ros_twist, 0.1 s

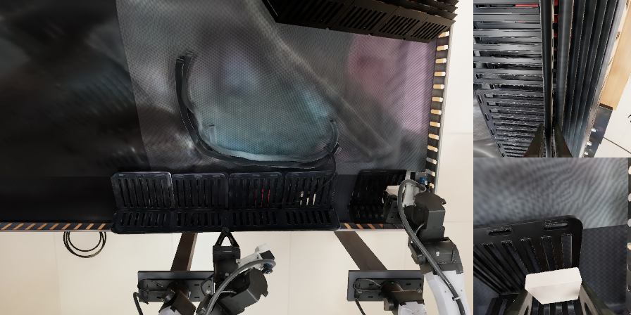R 304 -287 64, 30 2 -95, -9 -99 -5, 47. L 225 168 140, 58 2 -82, -82 1 -58, 8. Camera 603 157 1126, -18 -1 -98, 0 -100 1

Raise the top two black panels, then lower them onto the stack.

right_twist: {linear: {x: 0.008, y: 0.002, z: 0.005}, angular: {x: -0.01, y: -0.03, z: -0.01}}
right_gripper: {position: 0.002}
left_twist: {linear: {x: 0.000, y: 0.000, z: 0.000}, angular: {x: 0.00, y: 0.00, z: 0.00}}
left_gripper: {position: 0.000}
